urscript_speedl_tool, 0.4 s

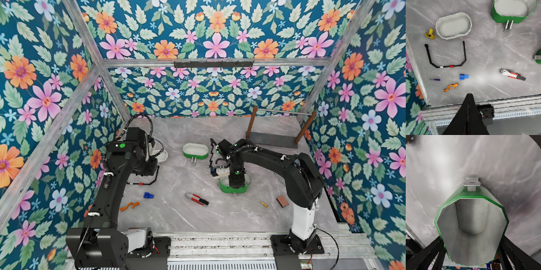R 148 820 382, 6 100 -5, 2 5 100, 78. L -228 684 362, 4 97 25, 99 0 -16, 0. Camera 888, -1 78 63, 100 1 0

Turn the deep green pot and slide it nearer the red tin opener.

speedl(in_tool([0.000, 0.003, 0.029, 0.00, 0.00, 0.00]), a=5) # right
rq_move(156) # right
speedl(in_tool([-0.001, 0.000, 0.001, 0.00, 0.00, 0.00]), a=5) # left
rq_move(255) # left
